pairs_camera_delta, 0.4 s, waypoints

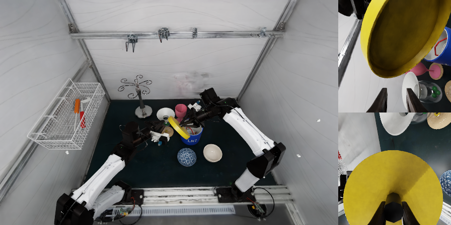R 78 59 718, -78 42 46, 62 55 56, 24. L -34 63 723, 76 -40 51, 9 84 53, 27. Camera 888, 0 -64 -77

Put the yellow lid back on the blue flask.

R: position x=+40 y=+1 z=+51 rotation rx=+20.0 ry=+12.3 rz=-22.9 grip=-11 | L: position x=-22 y=+1 z=+67 rotation rx=-14.0 ry=-30.4 rz=+5.3 grip=+1
